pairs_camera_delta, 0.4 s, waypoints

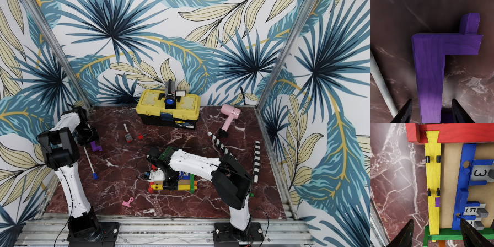R -63 274 833, -1 62 78, 1 -78 62, 58. L -525 116 1022, -1 62 78, 87 -37 31, 50. Camera 898, 2 -62 -79

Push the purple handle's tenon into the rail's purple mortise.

R: position x=+0 y=+0 z=+0 grip=+1 | L: position x=-1 y=-1 z=+1 grip=-38
